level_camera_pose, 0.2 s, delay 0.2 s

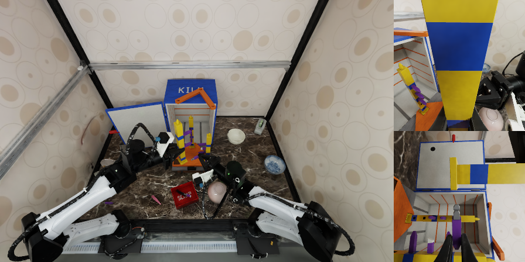R 17 664 399, -73 5 68, -2 -100 5, 9. L -69 565 381, 84 17 52, 52 1 -85, 22. Camera 907, 0 77 64, 100 0 0
R504666350427505568498400505009 L483641345584517552552501415022

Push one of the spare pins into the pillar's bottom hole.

R505661350427499568503400501000 L483641345584517552552500415000
